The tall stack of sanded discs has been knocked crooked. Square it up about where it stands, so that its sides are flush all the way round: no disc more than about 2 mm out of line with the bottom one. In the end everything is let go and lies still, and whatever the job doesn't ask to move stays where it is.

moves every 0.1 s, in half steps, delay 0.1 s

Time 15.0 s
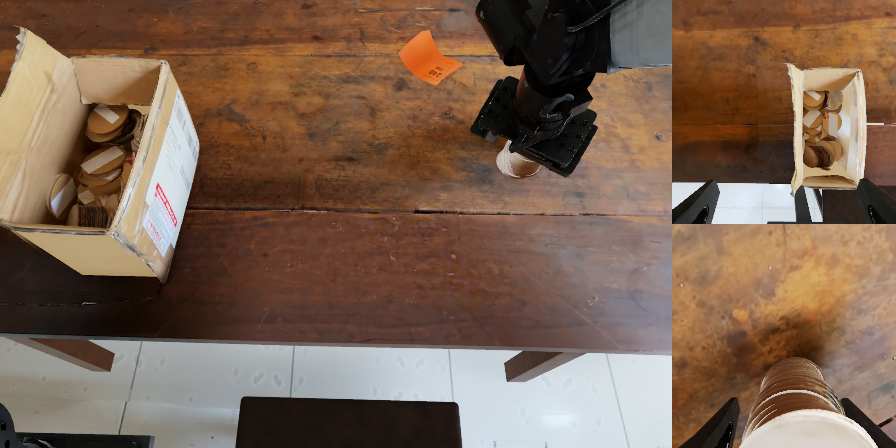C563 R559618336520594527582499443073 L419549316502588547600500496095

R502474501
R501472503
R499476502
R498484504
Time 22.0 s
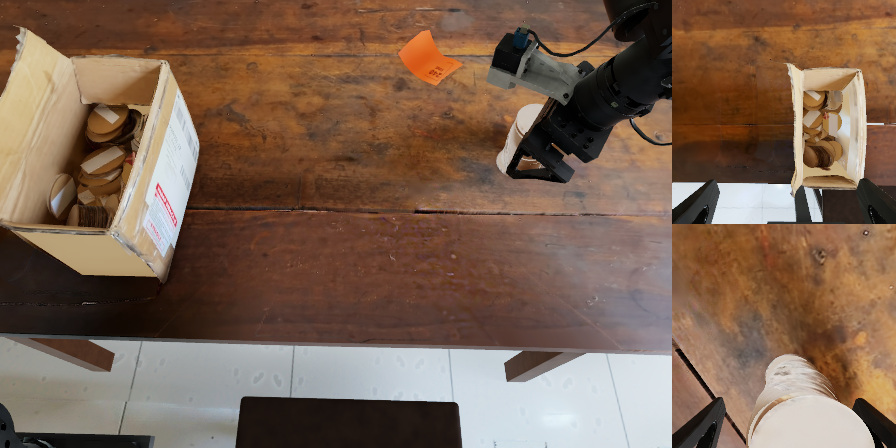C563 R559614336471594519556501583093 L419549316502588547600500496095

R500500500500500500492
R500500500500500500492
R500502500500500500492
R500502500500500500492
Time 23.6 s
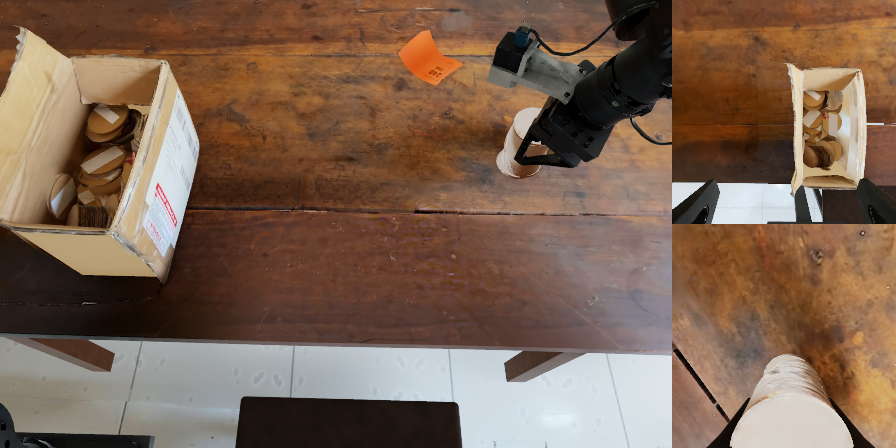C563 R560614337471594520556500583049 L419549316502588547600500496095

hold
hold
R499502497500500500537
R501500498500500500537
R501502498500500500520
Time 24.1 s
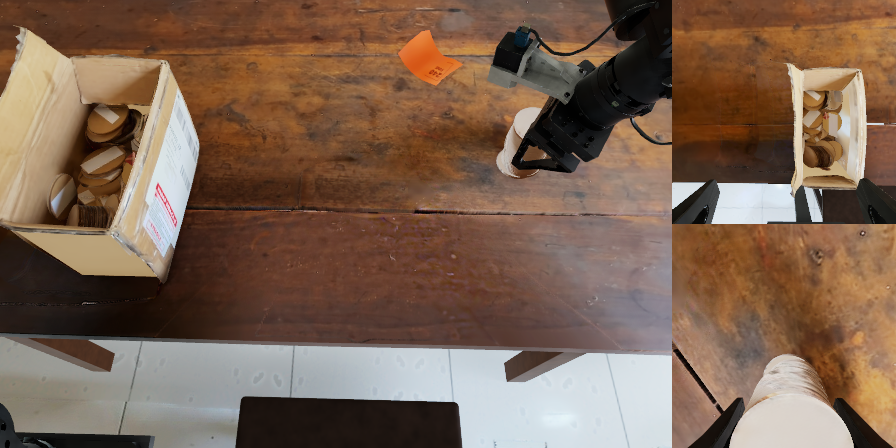C563 R560614337471594520556500583075 L419549316502588547600500496095

hold
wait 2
R498500499506500510500
R496500503513500518500
R495496504520500531500
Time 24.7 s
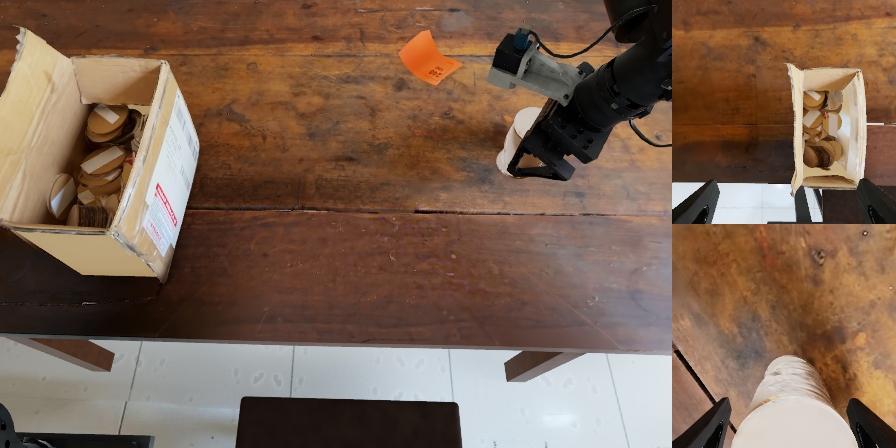C563 R559616336469593519556502583085 L419549316502588547600500496095

R495482518532500539500
R490466529542498544500
R484460535548498547500
R481464537550496548500
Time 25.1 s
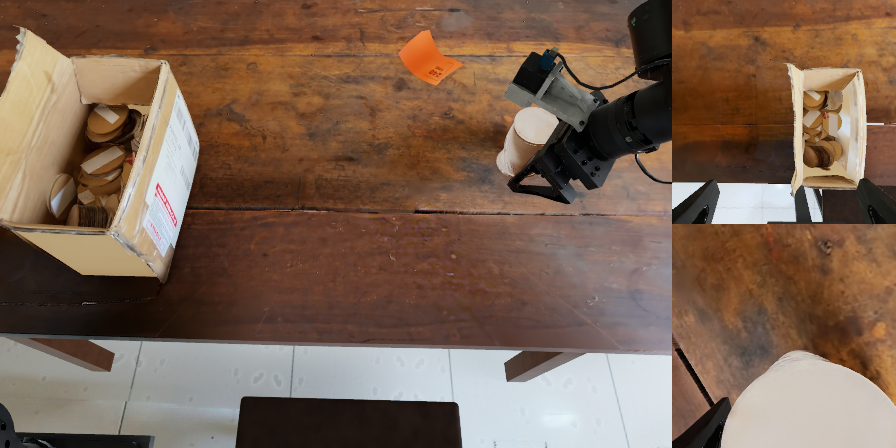C563 R560620333455585526558506581085 L419549316502588547600500496095

R481468537549496550500
R483474538546496546500
R485482537543498542500
R487488529532498530500
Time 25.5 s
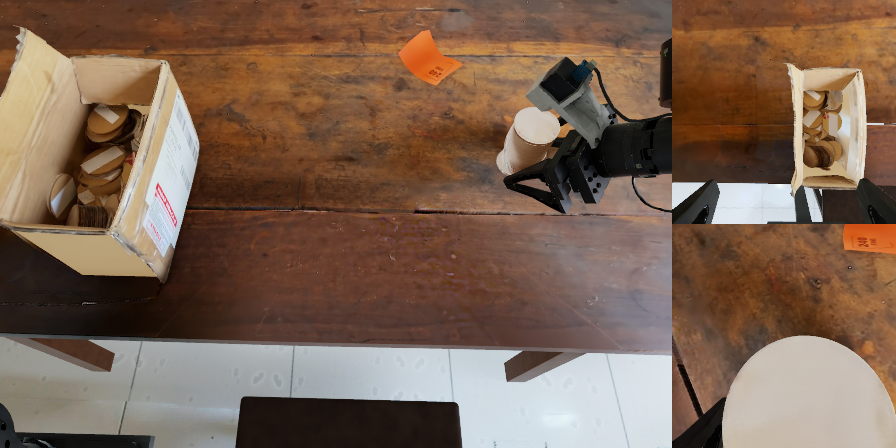C563 R559620335438567540557504582085 L419549316502588547600500496095

R490486524524498519500
R494476524520498510495
R497480519514498507495
R499488511507500504492
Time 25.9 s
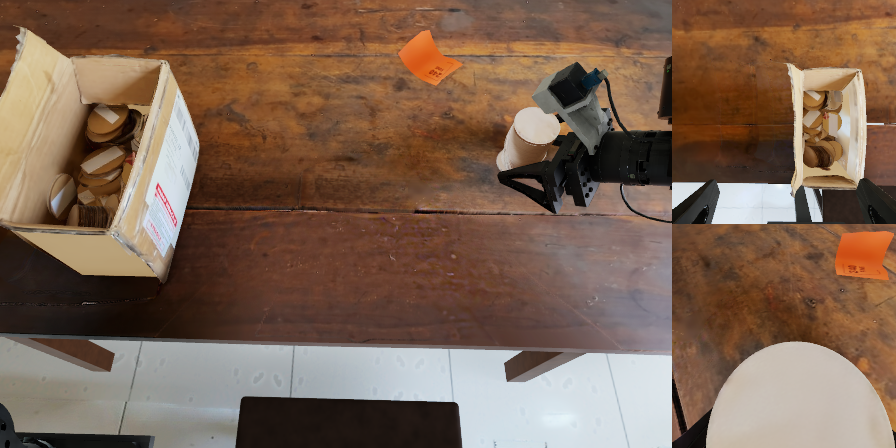C563 R557620338432558545556501583082 L419549316502588547600500496095

R501494507503500504492
R502496505503502504492
R502496505503502504492
R502496505504502502492
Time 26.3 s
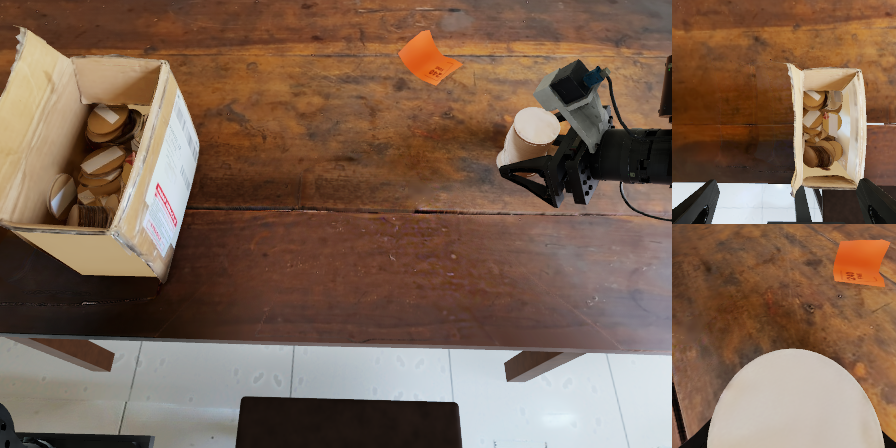C563 R557619338431556546556501583071 L419549316502588547600500496095

R501498503502500501492
R500500500500500500492
R501502498498500499492
R500502500498500499492
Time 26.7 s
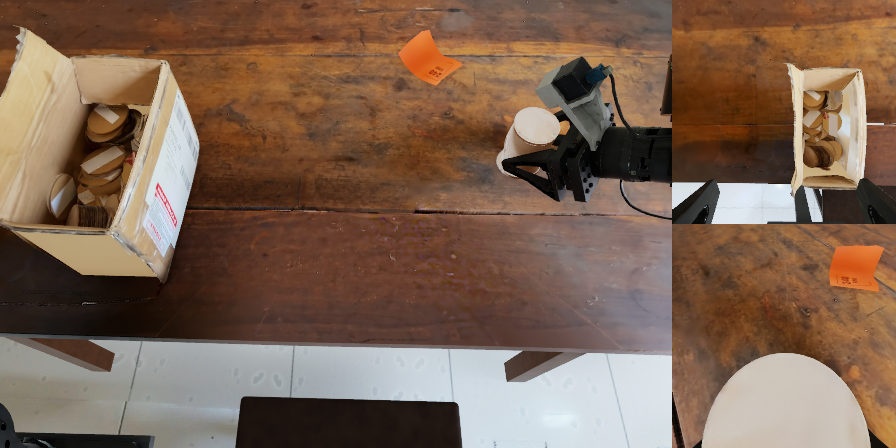C563 R557619339431555547557500583060 L419549316502588547600500496095

R500502500498500499492
R500502500498500499492
R500502500500500500494
hold
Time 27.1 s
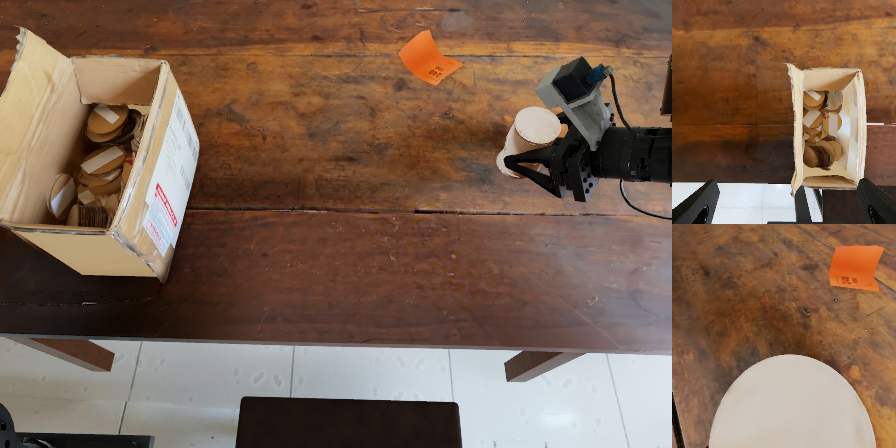C563 R557619339431555547556500583049 L419549316502588547600500496094

hold
hold
R500502500498500499540
R501502498498500499540
R500500500500500500527
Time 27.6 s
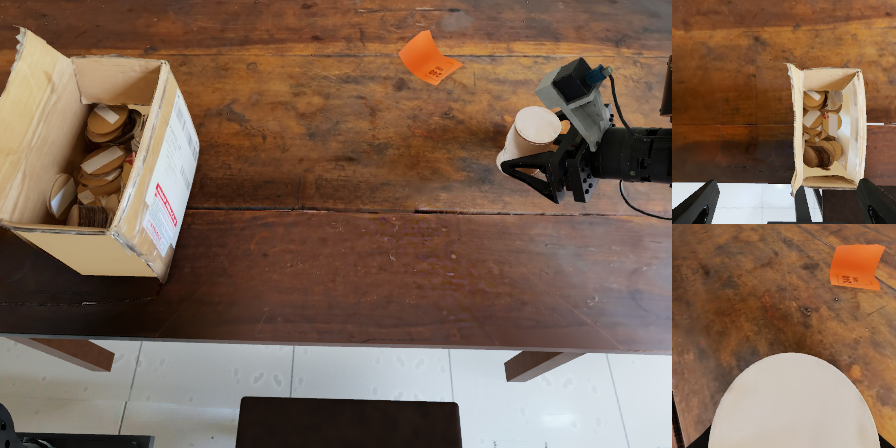C563 R557619339431555547556501583077 L419549316502588547600500496094

R501496503500500500506
R501496503
R501496503
R501496503
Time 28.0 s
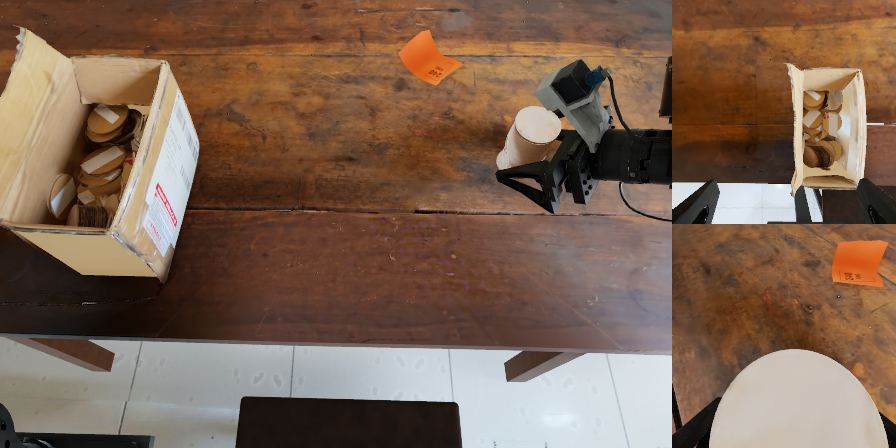C563 R557619338431556546556502583093 L419549316502588547600500496094

R501496503
R506492505503512499500
R512490504503524499500
R518490505503540499500
R522484509505550498500
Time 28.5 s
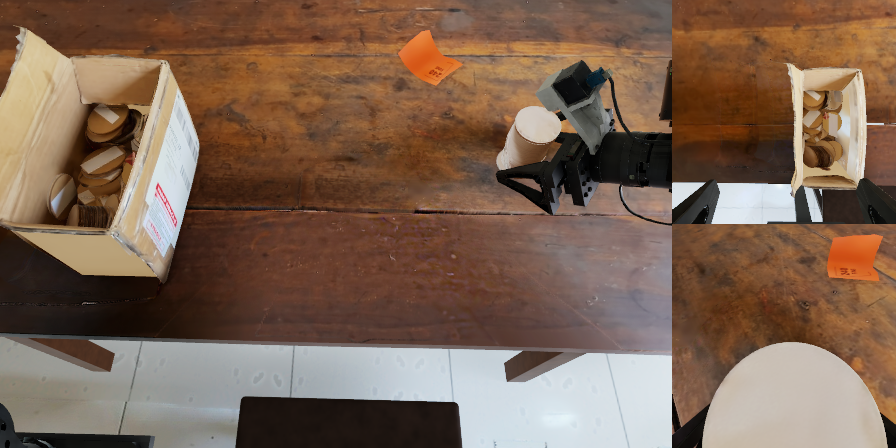C563 R558620338432556548559503581093 L419549316502588547600500496094

R520476517508558497500
R518470523510560498500
R518470523512564499500
R520470522512566499500
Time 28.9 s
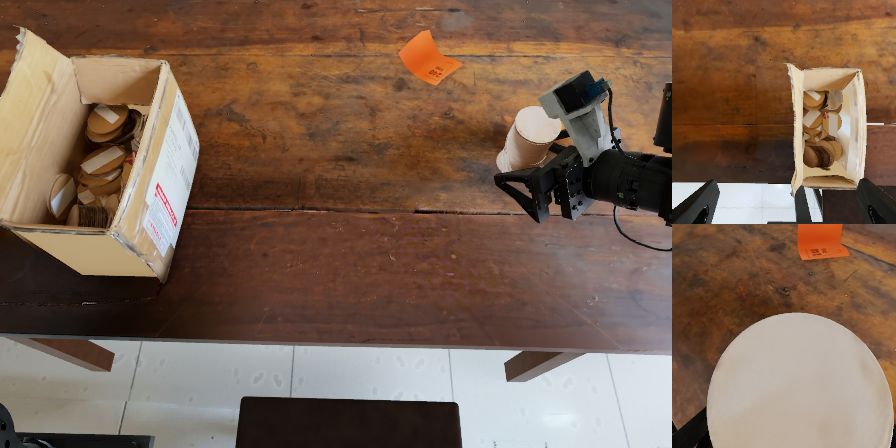C563 R559621336448559562578504562093 L419549316502588547600500496094

R521472520512568499500
R522470518512570499500
R524470519513570500500
R526470515513572500500
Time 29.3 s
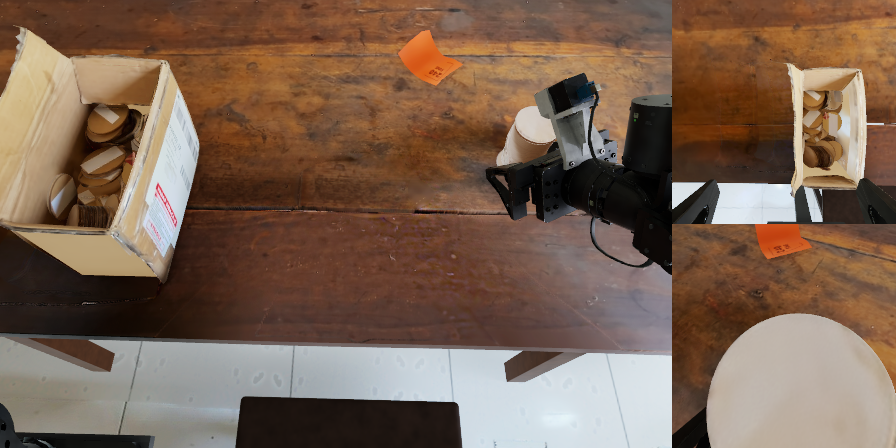C563 R559621336467560573592503540093 L419549316502588547600500496094

R529470513513572500500
R529470508513574500500
R532470507513574500500
R530472507513574500500
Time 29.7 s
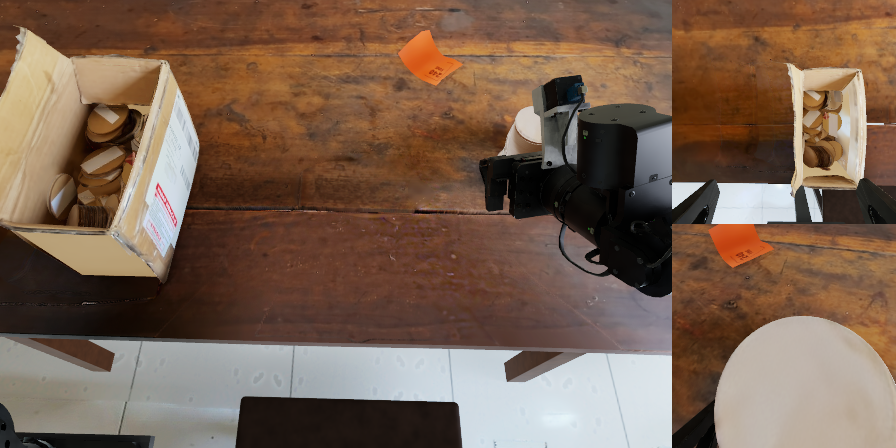C563 R559621336490560579599500513093 L419549316502588547600500496094

R531472509512574499500
R529478504510574498500
R533488497506572496500
R535498489503568495500
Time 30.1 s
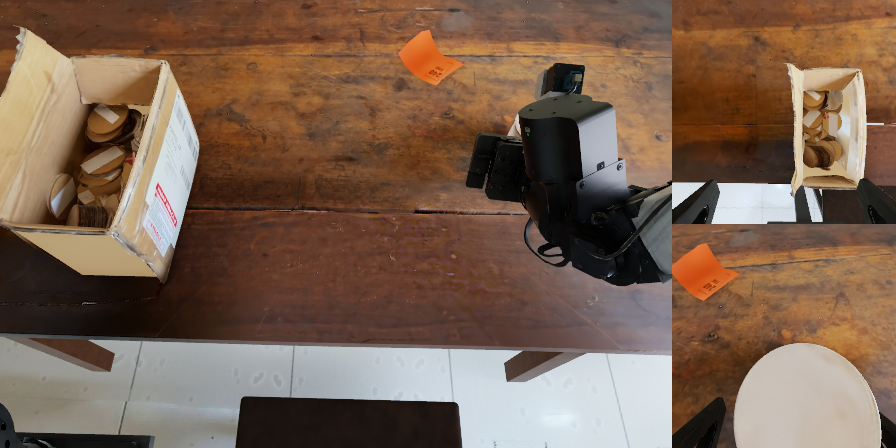C563 R558617338513557581599502483093 L419549316502588547600500496094

R534502486503562495500
R531502487503556495500
R527504491504546493500
R523502494502540492500
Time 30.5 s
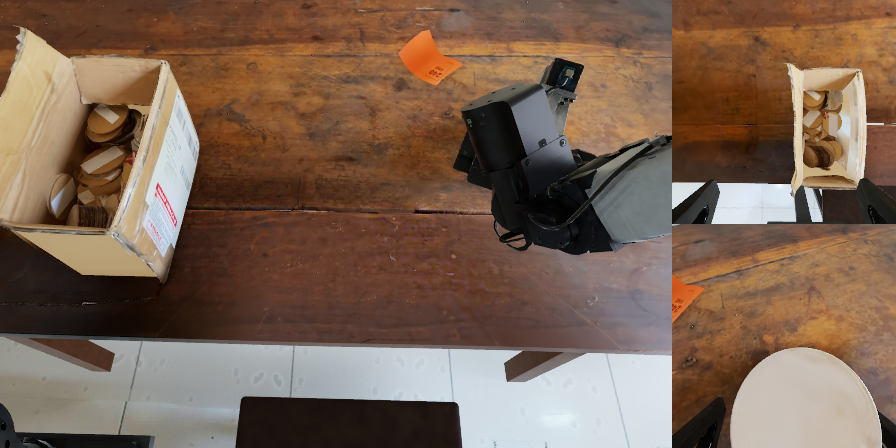C563 R559618338532558575591502459093 L419549316502588547600500496094

R521502498503532490500
R518500500505526491500
R515498497505520491500
R514496494505514491500
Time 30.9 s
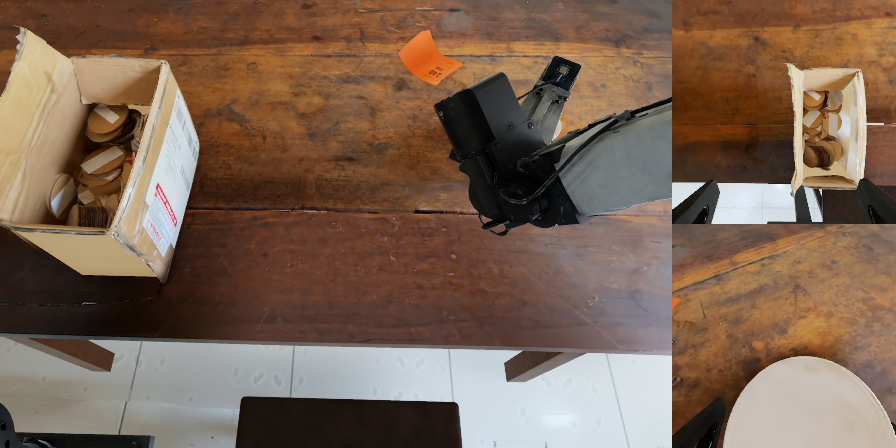C563 R559619340541559570585502448093 L419549316502588547600500496094

R513492493505510491500
R512490495505508489500
R509490496507506490500
R508488497507506490500
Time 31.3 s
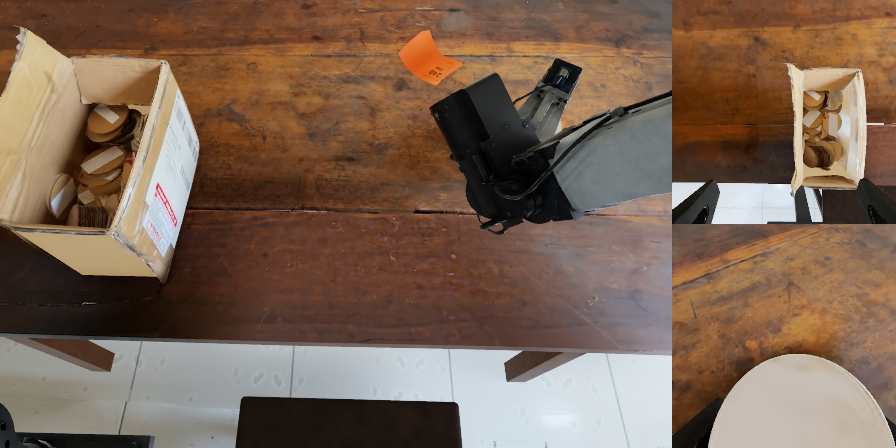C563 R560620339544559568584501445093 L419549316502588547600500496094

R508490497506504492500
R507494499505504496500
R504496500
hold
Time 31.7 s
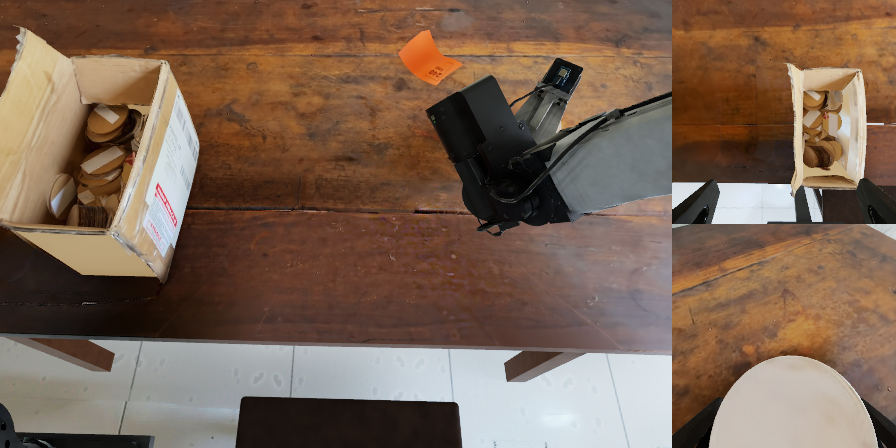C563 R561619339547556569583500444093 L419549316502588547600500496094

hold
hold
hold
R498502499500500500495
R498502499500500500495
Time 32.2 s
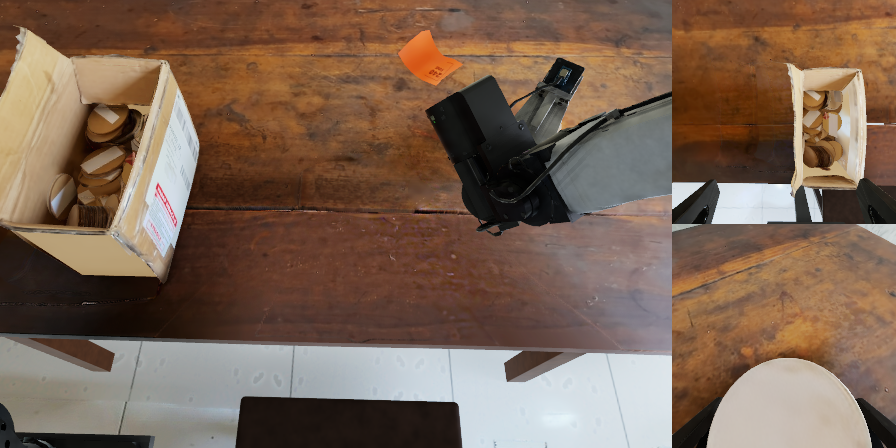C563 R561618339548555569582500443092 L419549316502588547600500496094

R500502500500500500492
R500500500500500500492
R500500500500500500492
R500500500500500500492
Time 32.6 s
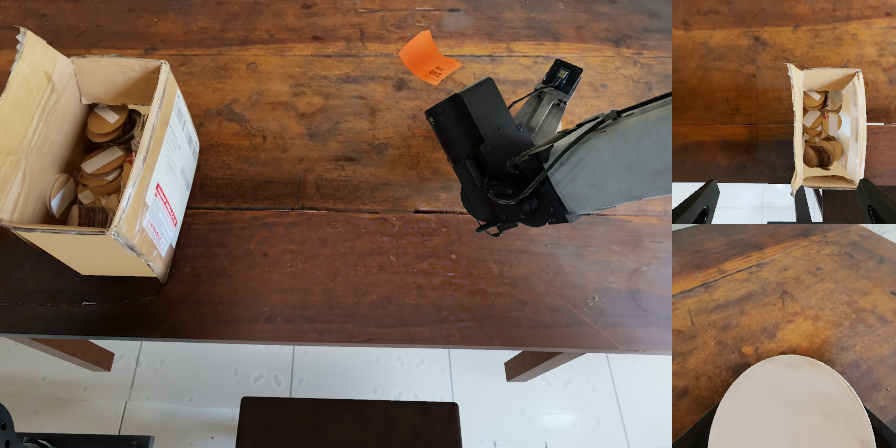C563 R561619339547555569582500443082 L419549316502588547600500496094

R500500500500500500492
R500500500500500500492
R500500500500500500492
R500500500500500500492
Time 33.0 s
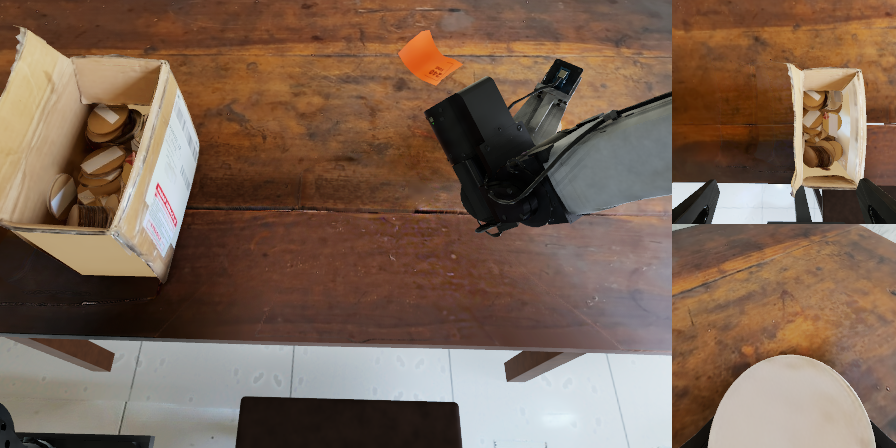C563 R561619339547555569582500443070 L419549316502588547600500496094

R500500500500500500492
R500500500500500500492
R502500501500500500492
R500500500500500500492
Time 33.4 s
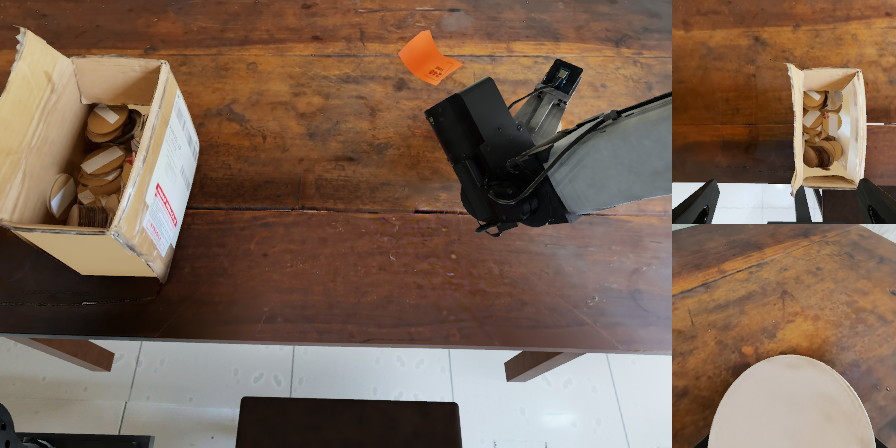C563 R561619339547555569582500443060 L419549316502588547600500496094

R500500500500500500492
R503500499500500500492
R500500500500500500494
hold
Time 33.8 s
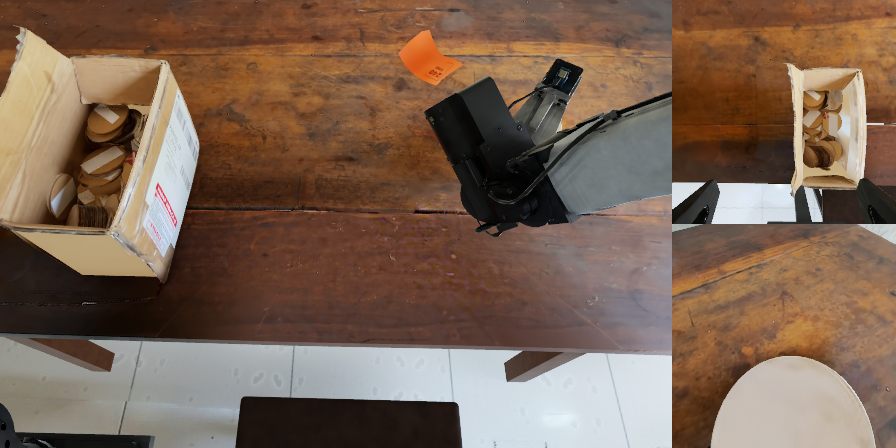C563 R561618339548555569582500443049 L419549316502588547600500496094

hold
hold
R500500500497500501537
R500500500497500501537
R500500500499500502521
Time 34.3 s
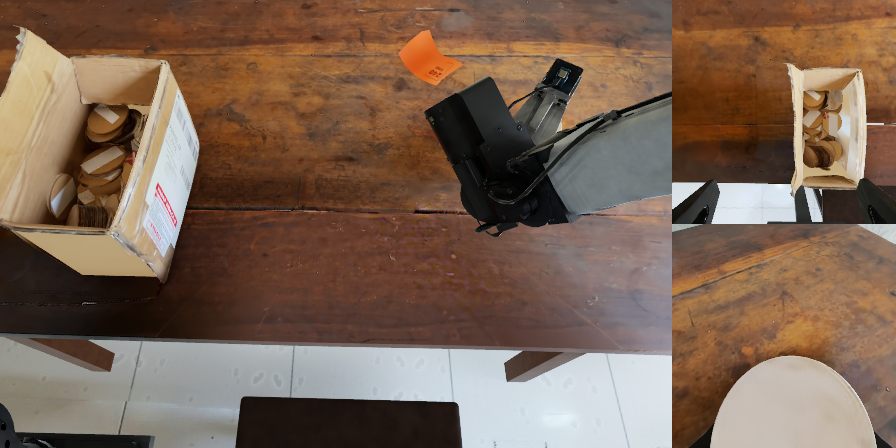C563 R561618339548555569582500443065 L419549316502588547600500496094

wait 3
R498506499
R496512498
R496518495
R496522495
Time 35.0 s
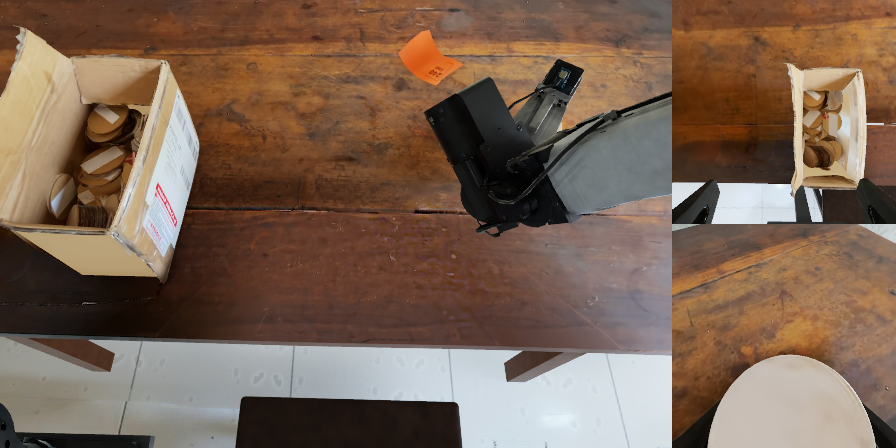C563 R561619339548555569582500443085 L419549316502588547600500496094

R494524495
R494520495
R494516495
R496510495
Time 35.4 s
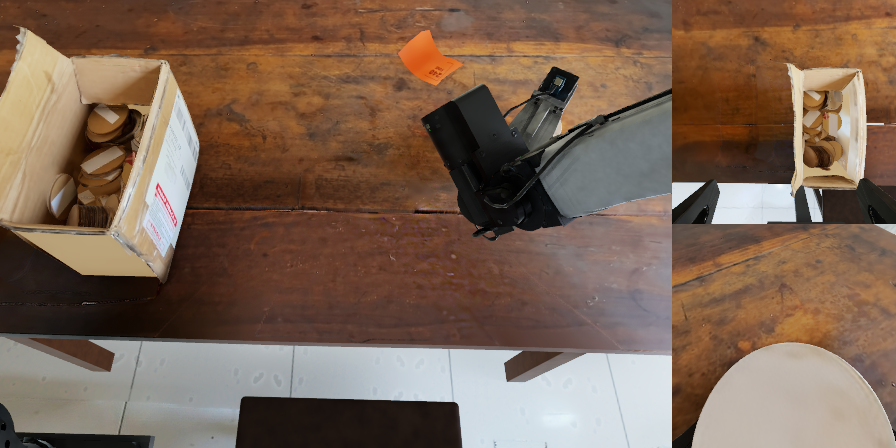C563 R561621339548555568582500443085 L419549316502588547600500496094

R498510495
R498510495
R499510493
R498508495
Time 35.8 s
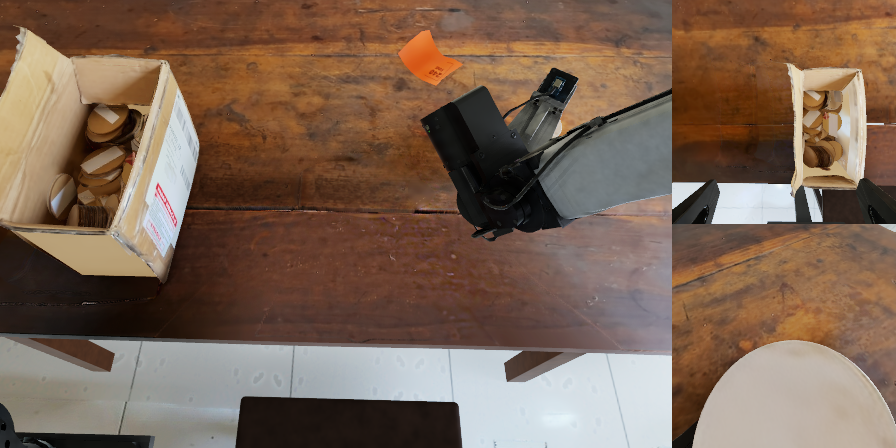C563 R561621339548555569582500443085 L419549316502588547600500496094

R497506496
R498502499
hold
hold
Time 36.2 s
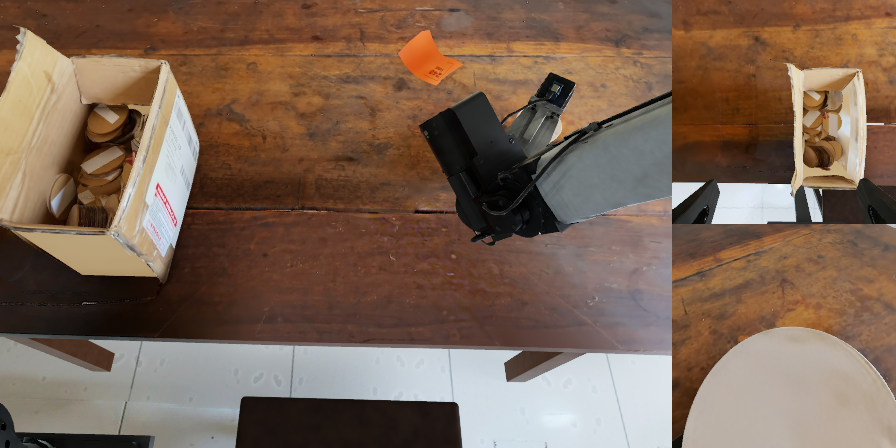C563 R560622338547555569582500443085 L419549316502588547600500496094

hold
R500504500498500499495
R500508500498500499495
R502506501498500499492
R500504500500500500492
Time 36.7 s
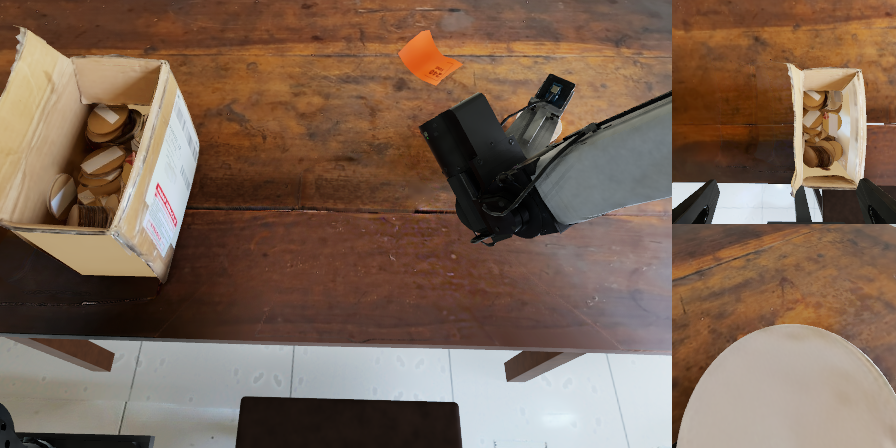C563 R560623338547555569582500443080 L419549316502588547600500496094

R501504498498498499492
R503504499498498499492
R503504499499498497492
R503504499497500496492
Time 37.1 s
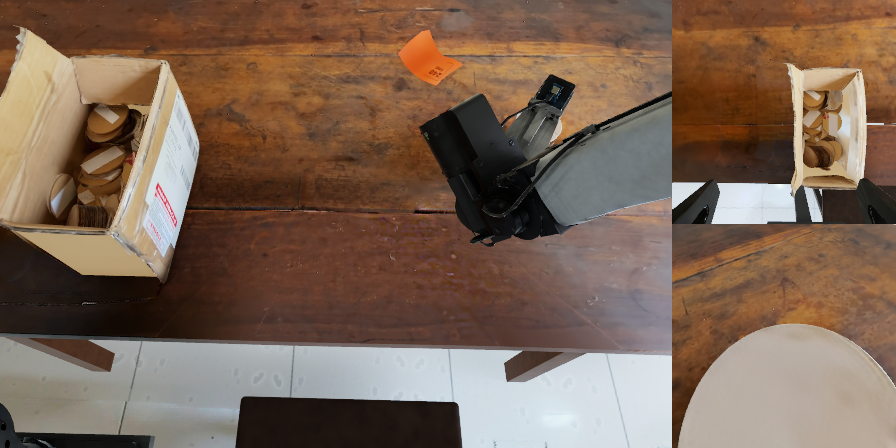C563 R560623338547555569582502443068 L419549316502588547600500496094

R504504497497500496492
R504504497497500496492
R504504497497500496492
R504504497497500496492
